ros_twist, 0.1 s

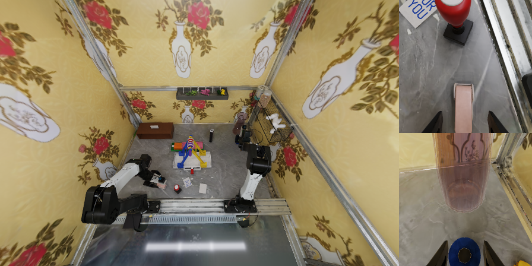R 508 -404 88, 81 -16 -57, -19 -98 0, 40. L 127 223 67, -14 -45 -88, -95 30 0, 49. Camera -134 -53 893, 65 0 -76, 0 -100 -1

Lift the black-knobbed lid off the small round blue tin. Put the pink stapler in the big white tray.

right_twist: {linear: {x: -0.007, y: 0.004, z: -0.052}, angular: {x: 0.01, y: 0.03, z: 0.00}}
right_gripper: {position: 0.040}
left_twist: {linear: {x: -0.005, y: 0.003, z: -0.038}, angular: {x: -0.01, y: -0.01, z: 0.06}}
left_gripper: {position: 0.050}
